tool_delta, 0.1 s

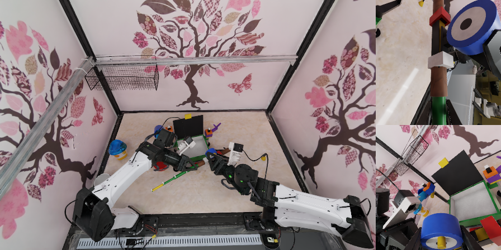R 103 617 345, -55 16 82, 66 68 31, 48. L 19 661 310, 84 52 -13, 36 -73 -58, 15. Camera 888, -1 77 64, 100 1 0

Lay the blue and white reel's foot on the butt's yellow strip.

R500500500500500500456 L500500500500500500485
